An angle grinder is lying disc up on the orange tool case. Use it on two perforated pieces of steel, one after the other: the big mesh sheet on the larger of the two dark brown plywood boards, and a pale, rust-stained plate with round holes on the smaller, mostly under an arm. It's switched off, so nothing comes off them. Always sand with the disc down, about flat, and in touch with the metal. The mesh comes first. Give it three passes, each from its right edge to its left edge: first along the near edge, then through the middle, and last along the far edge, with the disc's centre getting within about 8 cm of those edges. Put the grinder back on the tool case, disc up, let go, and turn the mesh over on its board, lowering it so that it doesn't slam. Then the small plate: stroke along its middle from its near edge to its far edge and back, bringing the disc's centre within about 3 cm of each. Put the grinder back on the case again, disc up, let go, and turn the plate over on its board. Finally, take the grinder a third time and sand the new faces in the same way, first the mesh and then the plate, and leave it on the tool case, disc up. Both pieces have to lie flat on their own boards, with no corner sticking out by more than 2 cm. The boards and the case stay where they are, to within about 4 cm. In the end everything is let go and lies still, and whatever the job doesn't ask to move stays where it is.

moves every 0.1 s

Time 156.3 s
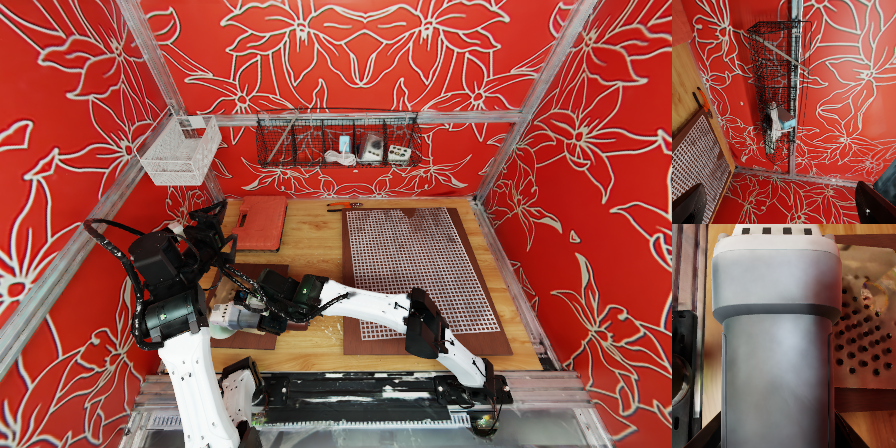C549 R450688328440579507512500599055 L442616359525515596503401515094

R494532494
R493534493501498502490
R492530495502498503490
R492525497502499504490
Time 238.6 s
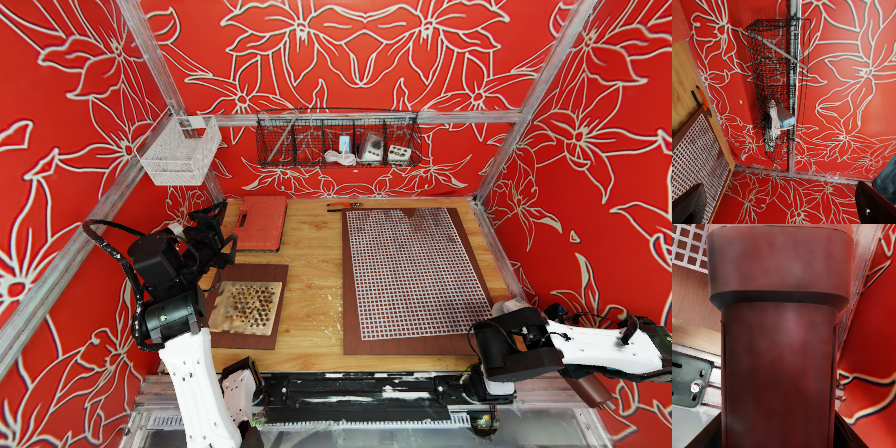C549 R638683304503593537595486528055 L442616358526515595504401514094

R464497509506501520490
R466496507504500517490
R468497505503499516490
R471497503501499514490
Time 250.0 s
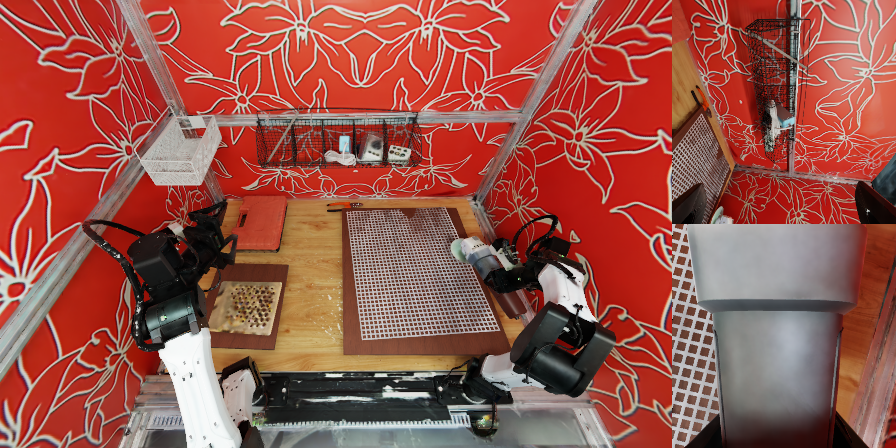C549 R625691359488589545597500526055 L442616358526515595503401514094

R546467542522506480490
R544466542522505479490
R541466541522504479490
R539466540522503479490
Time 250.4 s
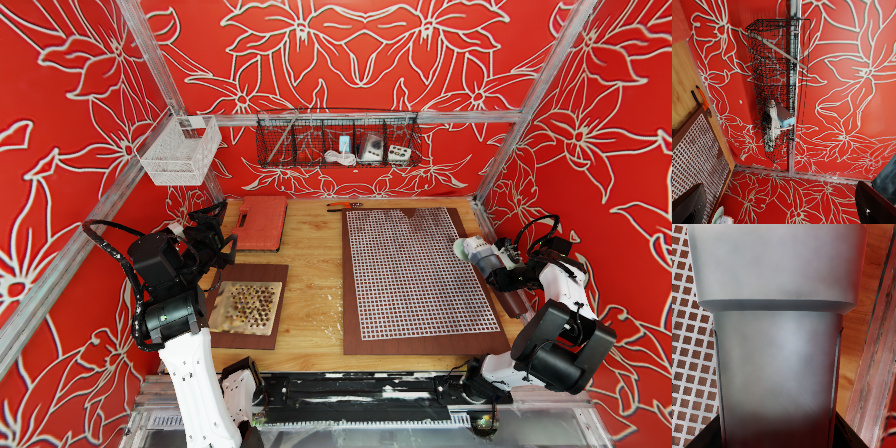C549 R626691360489589545597501523055 L442616358526515595503401514094

R539467540521503480490
R500500500500500500490
R500500500
hold
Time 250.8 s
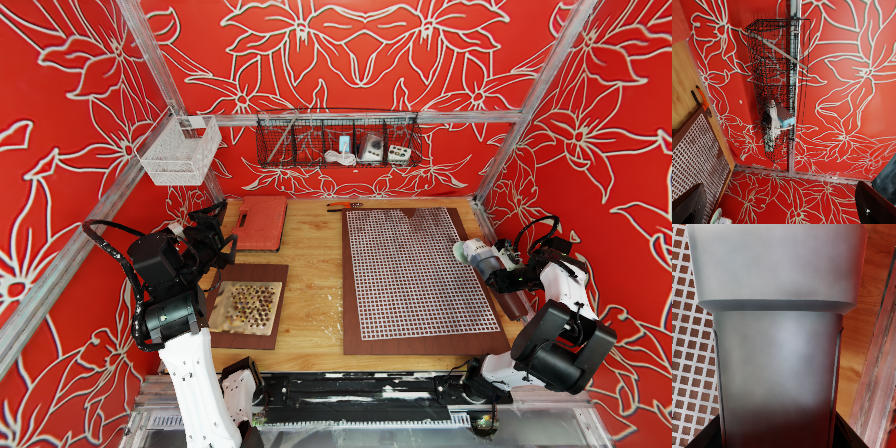C549 R625691358488590541598503522055 L442616358526515595503401514094

R505499509505499497490
R512495518509499493490
R516493523512499492490
R516493523512499492490
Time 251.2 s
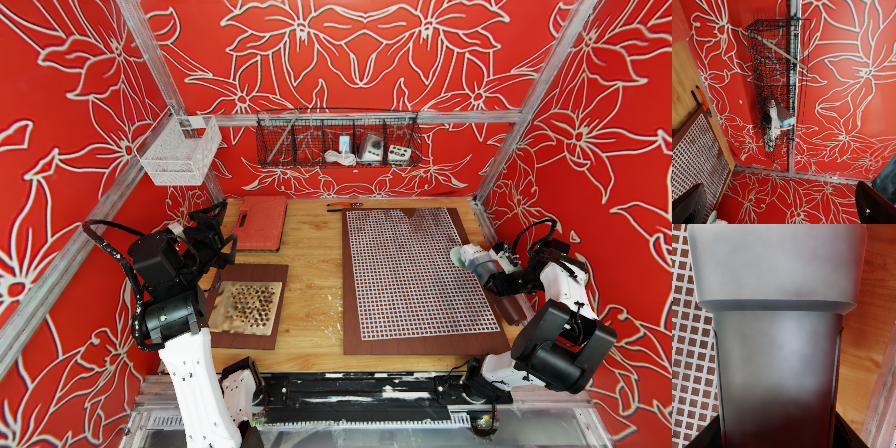C549 R623692355484592537597508522055 L442616358526515595503401514094

R515494522511500492490
R513494520510500493490
R511495517509500494490
R509496513507500495490
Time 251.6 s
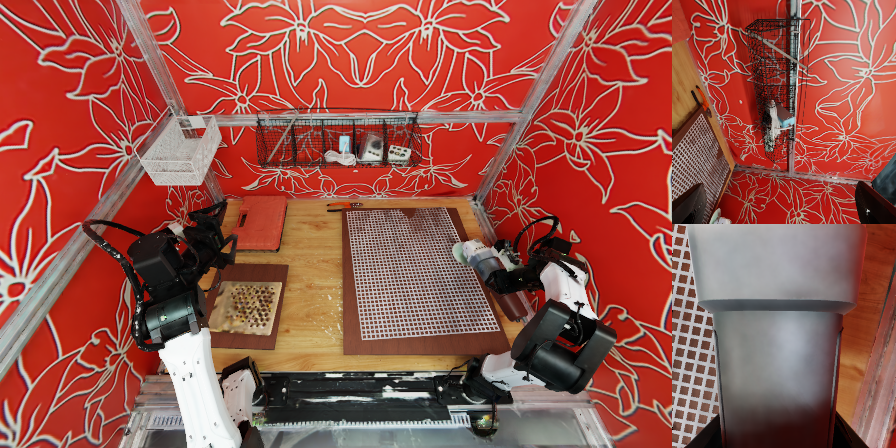C549 R625691358487590541598504522055 L442616358526515595503401514094

R507497510506500496490
R505498508504500497490
R503499505503500498490
R501499503
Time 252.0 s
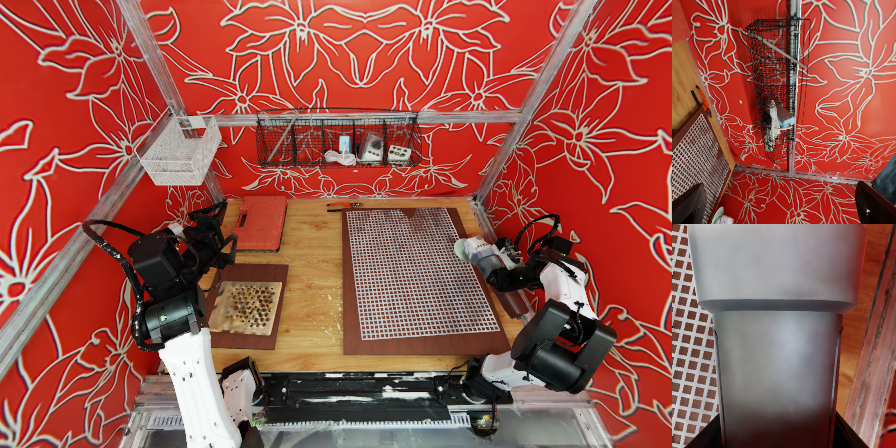C549 R627691360490589544598500522055 L442616358526515595503401514094

hold
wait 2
R500498501
hold
R501511502500502499490
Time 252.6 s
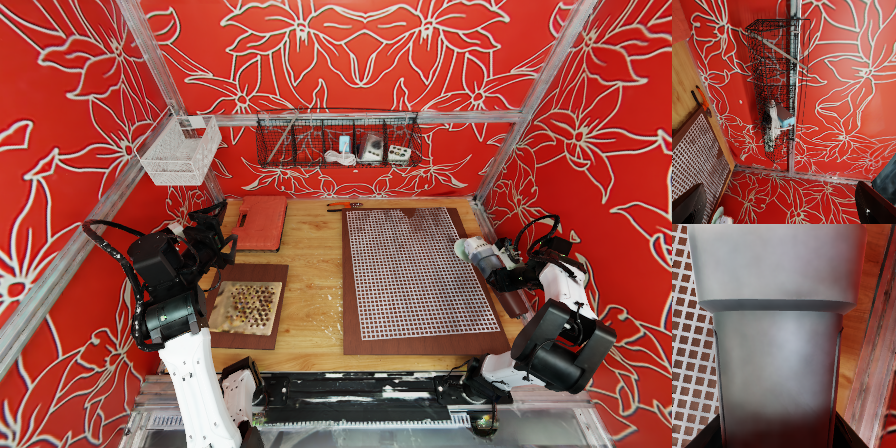C549 R627691360490589545598500522055 L442616358526515595503401514094

R502524504500503498490
R502532500498504498490
R501534497496503498490
R503527492493503497490
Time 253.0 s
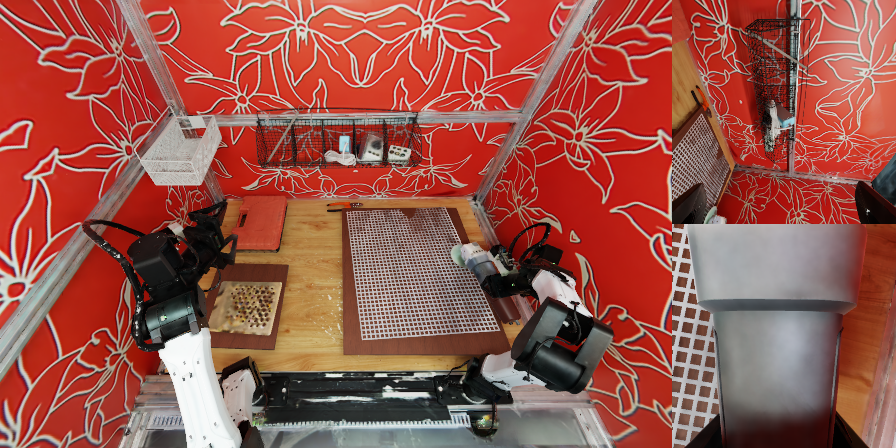C549 R625700358490589544598502519055 L442616358526515595503401514094

R506522489490503496490
R494514492492503495490
R481511494494502494490
R467512493495503494490
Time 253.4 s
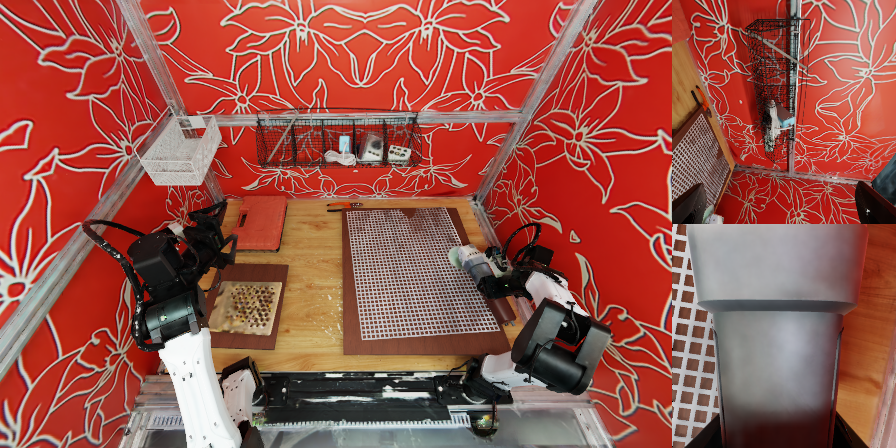C549 R622702359493590543598498518055 L442616358526515595503401514094

R458511490495503495490
R470510487494504496490
R473508488494506495490
R476508491495508493490
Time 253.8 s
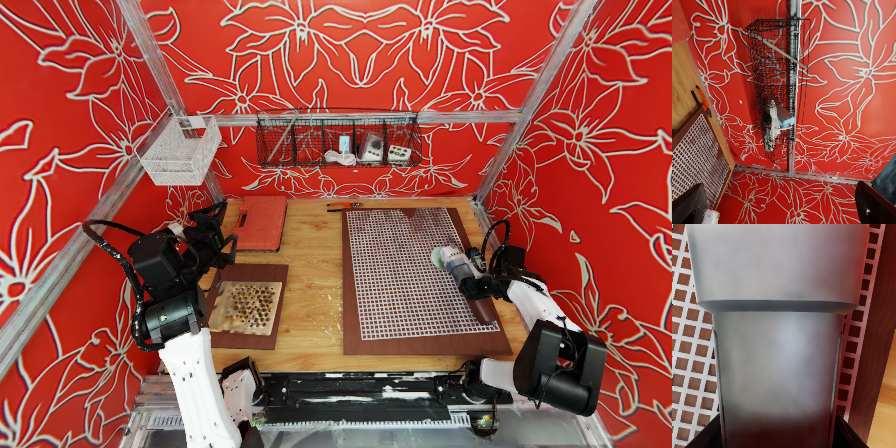C549 R608702359493590544598498521055 L442616358526515595503401514094

R486507492495508492490
R480508493497506492490
R479508495498507491490
R487506496499509490490
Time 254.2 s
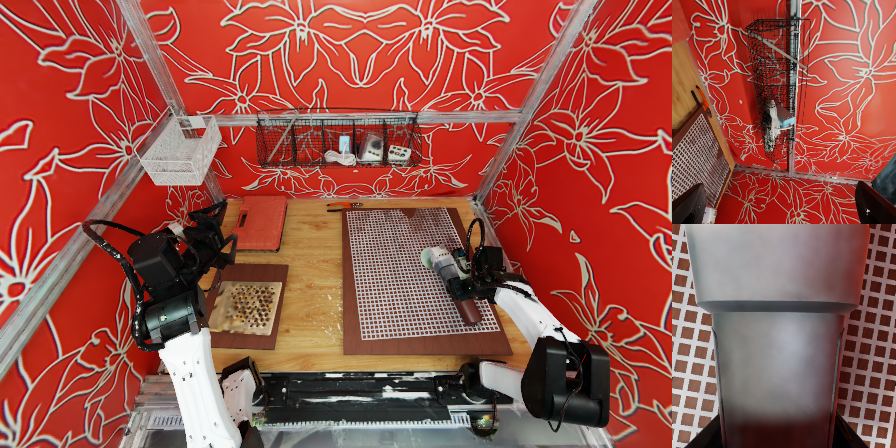C549 R597702358494590544598496521055 L442616358526515595503401514094

R482506497499508491490
R482506498500509490490
R491506499501510489490
R487507501502509489490
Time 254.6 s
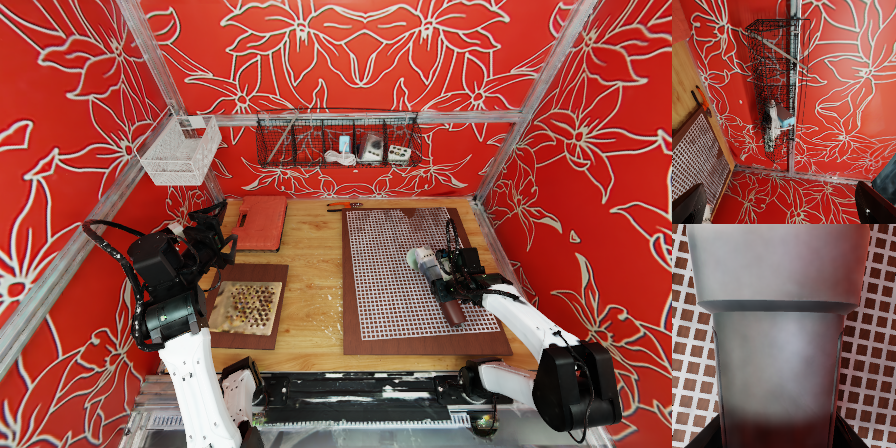C549 R585702358494589545598497521055 L442616358526515595503401514094

R485508502503510488490
R492505503503510487490
R487506505504509488490
R486506507504510487490
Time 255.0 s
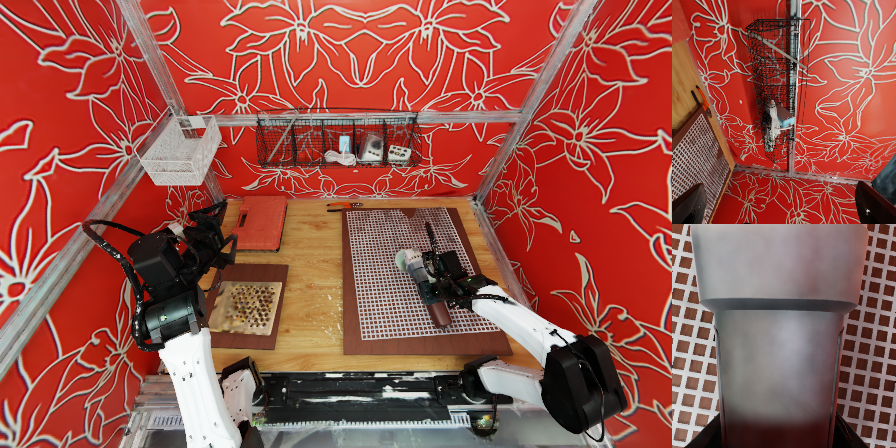C549 R574702357494588547598495520055 L442616358526515595503401514094

R492505509504511486490
R486504509504509487490
R481503508504508487490
R486501507504508487490
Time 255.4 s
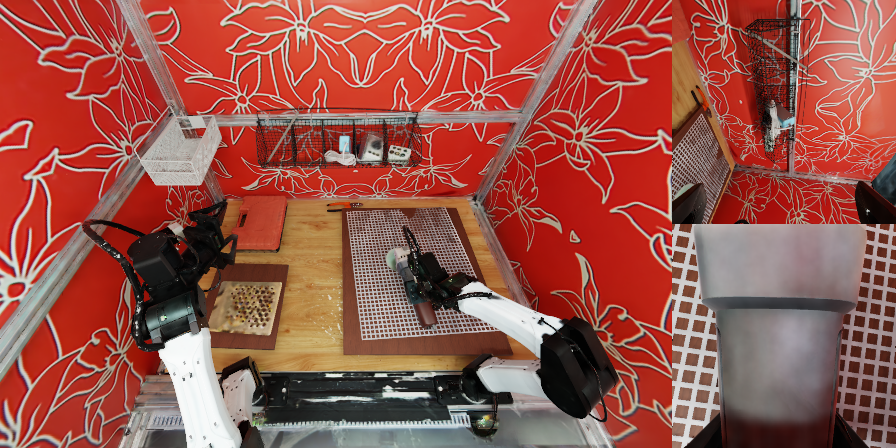C549 R564702357497587548598494518055 L442616358526515595503401514094

R482500507505507487490
R481498507506508487490
R489496509507508485490
R486495510507508485490
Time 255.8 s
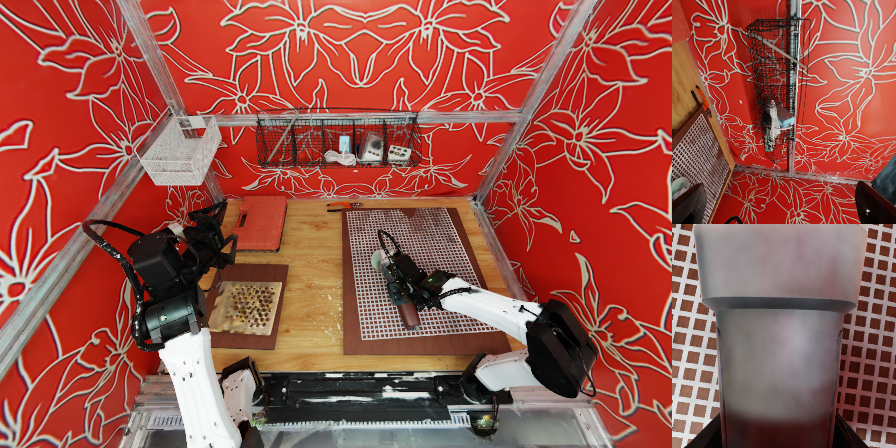C549 R551702356495588547598496519055 L442616358526515595503401514094

R485496511508508485490
R491495513510508484490
R487493514511507484490
R485492514512507484490
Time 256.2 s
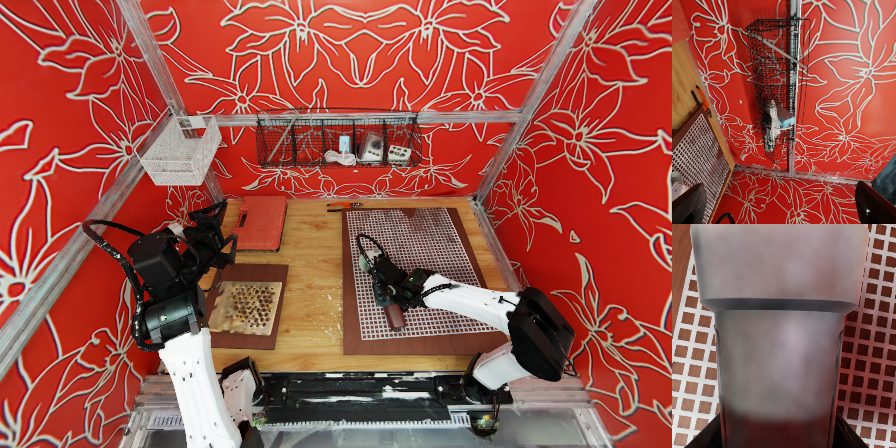C549 R540702355495589546598496519055 L442616358526515595503401514094

R495491516513508484490
R507490517513507485490
R518488521521509487490
R522485527530511489490
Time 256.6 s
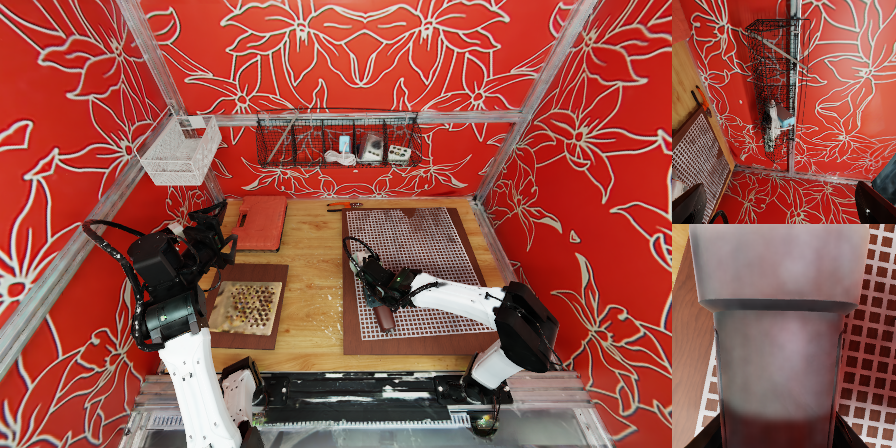C549 R534702354493589546598497520055 L442616358526515595503401514094

R522484528536512490490
R522482528540513492490
R520457533537515494490
R518432537535517495490
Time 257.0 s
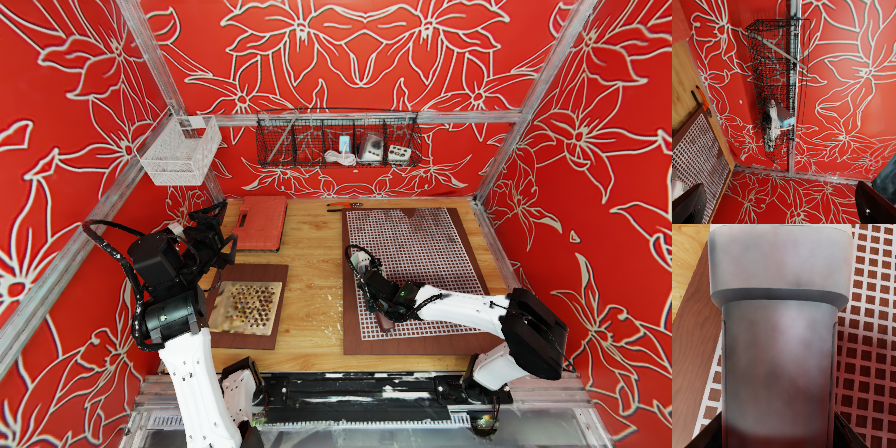C549 R533702355491581558598496520055 L442616358526515595503401514094

R518432537531517495490
R518433536531517495490
R519437537531517495490
R531426542529517494490
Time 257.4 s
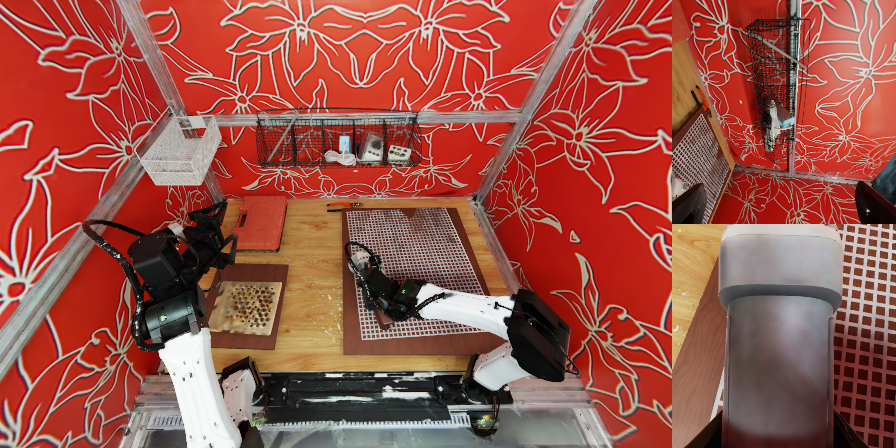C549 R532698355490580559598498520055 L442616358526515595503401514094

R533430542528518493490
R531434540528517493490
R528441538528517493490
R535430542527516493490
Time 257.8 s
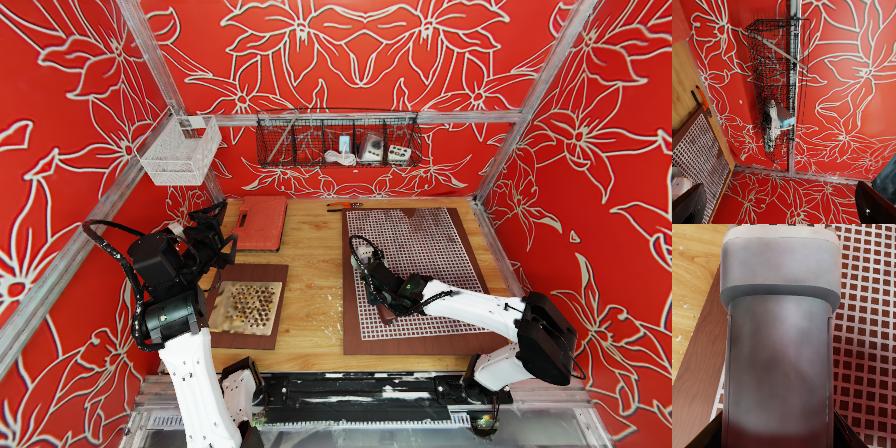C549 R534694357490580559598498520054 L442616358526515595503401514094

R534432541526516492490
R532433540527516494490
R526438538529516495490
R535443542527515494490
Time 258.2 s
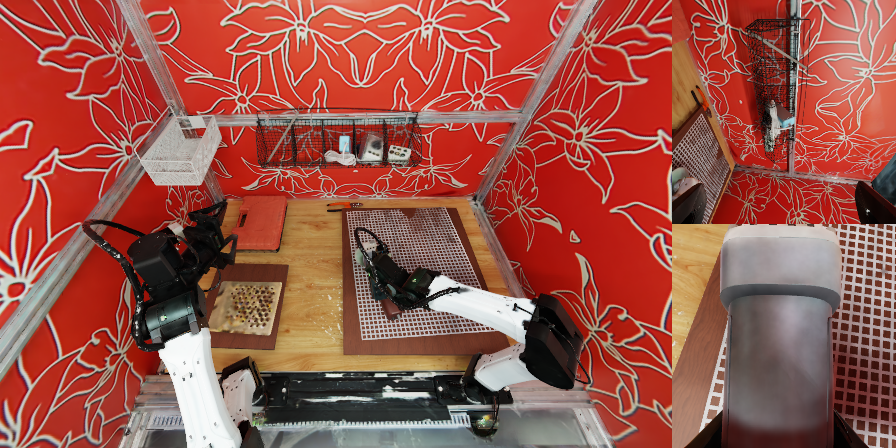C549 R537690359491580559598497519054 L442616358526515595503401514094

R534447541526515493490
R533448540526516494490
R540448545526516494490
R535449541526515494490
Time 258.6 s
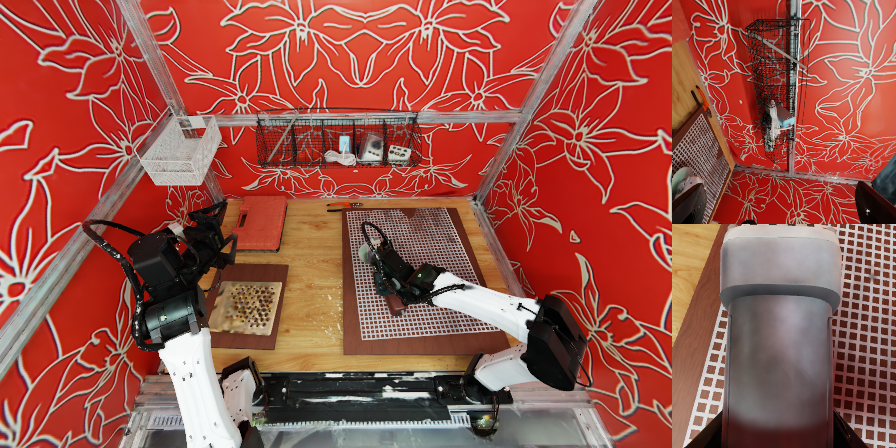C549 R541689362491580559598497518054 L442616358526515595503401514094

R545449547525515494490
R539451543525515494490
R533453538525514494490
R537454541525513493490
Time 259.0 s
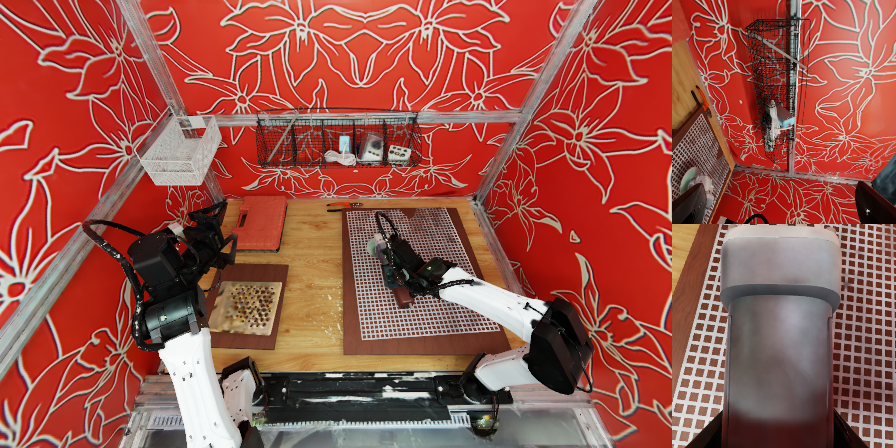C549 R547688366493580559599497516054 L442616358526515595503401514094

R545454546524512493490
R541455544524512494490
R549455549524514493490
R538456542525513493490
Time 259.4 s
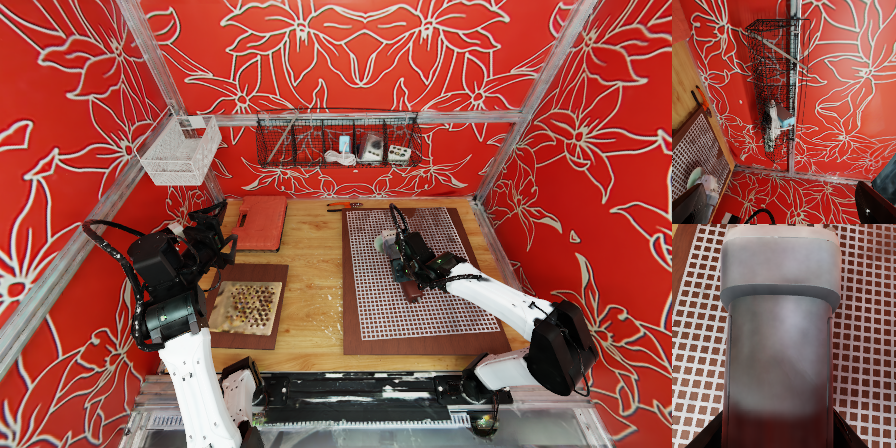C549 R555688370493581558599497515054 L442616358526515595503401514094

R529456537524511494490
R534455541524510493490
R543454548524510494490
R541454546524511494490
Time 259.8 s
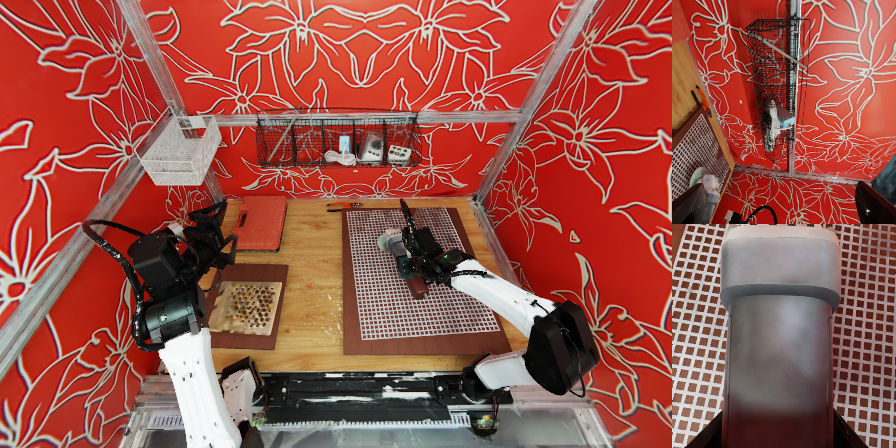C549 R560688373491582556599499517054 L442616358526515595503401514094

R548453551525512492490
R536454545525511492490
R526454541524509492490
R531454546524508492490
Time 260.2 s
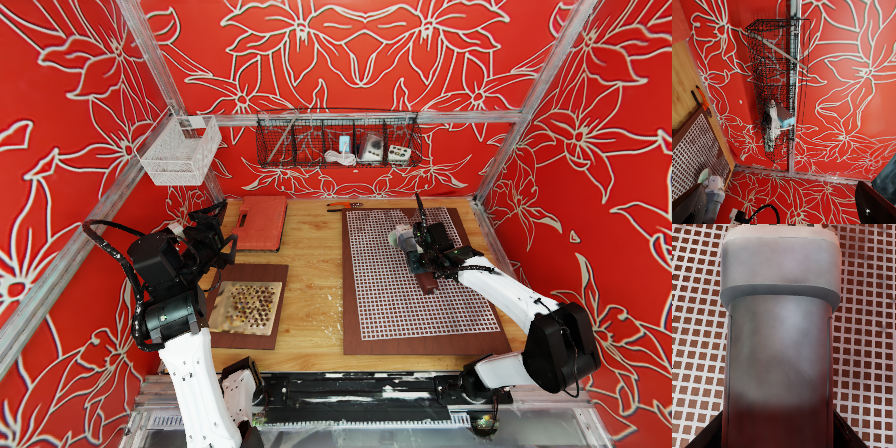C549 R567688376493582556599498515054 L442616358526515595503401514094

R542454552523508492490
R539454551523509492490
R534454549524511491490
R535452553523509491490
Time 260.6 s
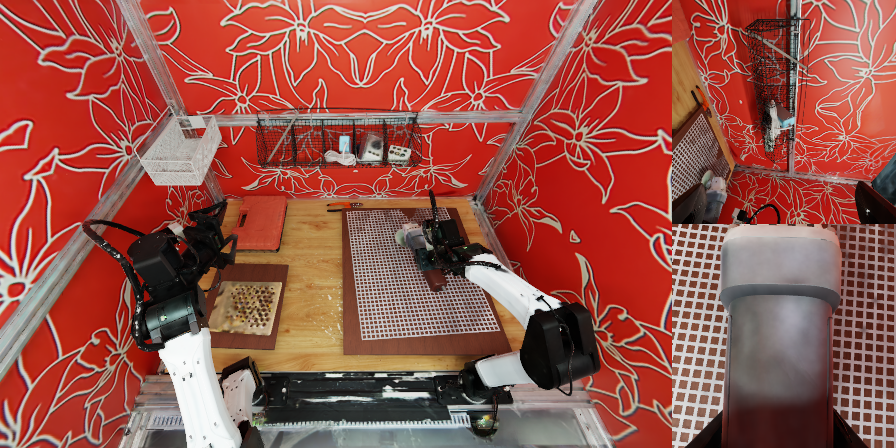C549 R574689379494583555599499514054 L442616358526515595503401514094

R527452551523507491490
R523451549524507492490
R522452545524509491490
R533453549523509491490
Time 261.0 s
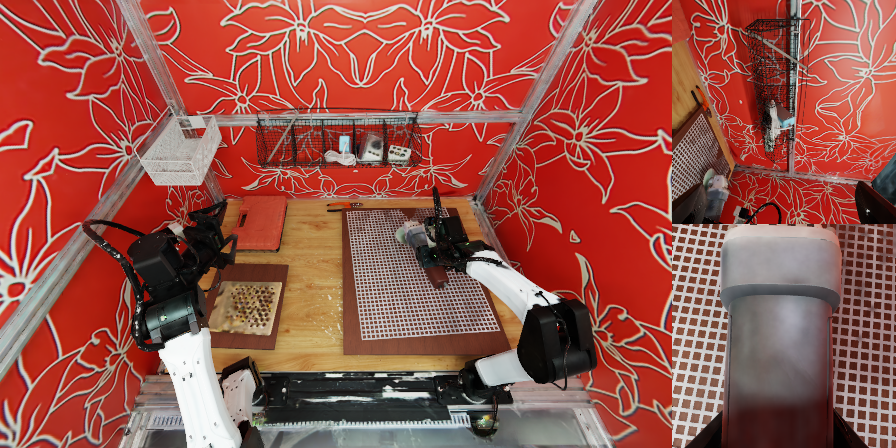C549 R576688381492583555599500515054 L442616358526515595503401514094

R532454548522509491490
R530454548523509490490
R538454551522509489490
R533454549522508490490
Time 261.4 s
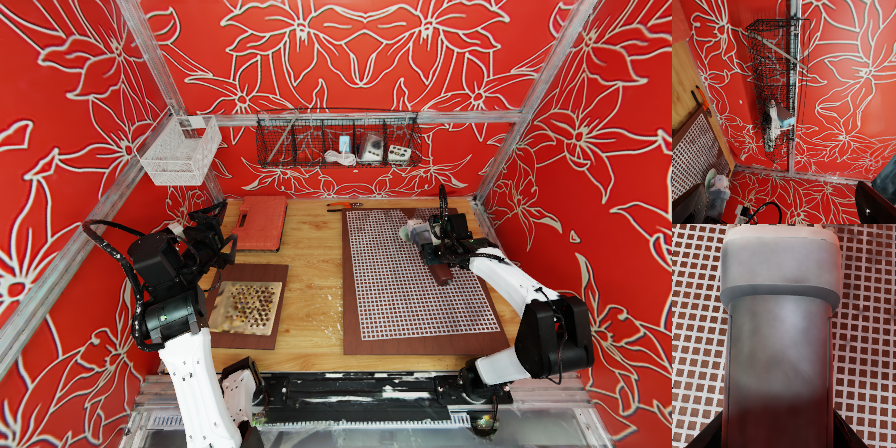C549 R580689384491583555599500515054 L442616358526515595503401514094

R529454547522508490490
R538454550521508489490
R533455547521507489490
R530455546521507489490
